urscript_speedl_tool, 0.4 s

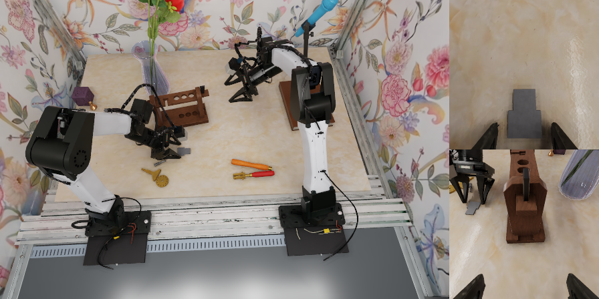R 10 714 624, -85 51 -17, -19 1 98, 77. L -181 813 438, 64 77 3, 6 -1 -100, 54. Camera 829, -1 88 47, 100 1 0

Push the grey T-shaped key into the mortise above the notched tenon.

speedl(in_tool([0.007, 0.000, 0.006, 0.01, 0.00, 0.00]), a=5) # right
rq_move(54) # right
speedl(in_tool([-0.001, 0.000, 0.000, 0.01, -0.01, 0.00]), a=5) # left
rq_move(119) # left
